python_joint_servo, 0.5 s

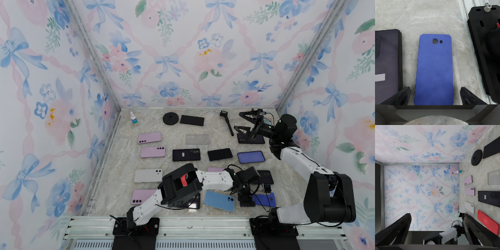R joints -1 84 50 34 -66 91, 374 -156 302, 42 91 0, 0 0 -100, 91. L joints -72 132 94 -19 15 21, 131 -237 23, -9 -59 -80, -99 13 2, 89. Camera -117 75 885, 63 0 -78, 0 -100 0
right.servo_j([-0.019, 1.460, 0.877, 0.596, -1.155, 1.582])
right.gripper.move(0.091)
left.servo_j([-1.251, 2.301, 1.638, -0.330, 0.263, 0.368])
left.gripper.move(0.089)

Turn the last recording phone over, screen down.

right.gripper.move(0.092)
left.servo_j([-0.971, 2.143, 1.632, -0.543, 0.295, 0.485])
left.gripper.move(0.092)
